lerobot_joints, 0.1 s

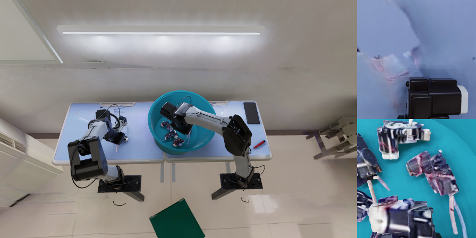R joints 54 116 93 -64 14 84, 267 -12 87, 23 -9 -97, -50 -86 -4, 24. L joints 12 82 40 -42 9 35, 230 336 27, 13 -13 -98, -39 -92 7, 25. Camera -175 41 991, 49 -3 -87, -2 -100 2
{"right_j1.pos": 53.8, "right_j2.pos": 115.7, "right_j3.pos": 93.3, "right_j4.pos": -64.0, "right_j5.pos": 13.6, "right_j6.pos": 84.0, "right_grip.pos": 26, "left_j1.pos": 12.4, "left_j2.pos": 81.9, "left_j3.pos": 40.1, "left_j4.pos": -42.2, "left_j5.pos": 8.7, "left_j6.pos": 35.0, "left_grip.pos": 27}

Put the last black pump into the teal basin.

{"right_j1.pos": 54.3, "right_j2.pos": 118.4, "right_j3.pos": 88.1, "right_j4.pos": -58.6, "right_j5.pos": 14.7, "right_j6.pos": 82.5, "right_grip.pos": 0, "left_j1.pos": 12.1, "left_j2.pos": 76.2, "left_j3.pos": 49.0, "left_j4.pos": -51.8, "left_j5.pos": 8.5, "left_j6.pos": 34.8, "left_grip.pos": 0}
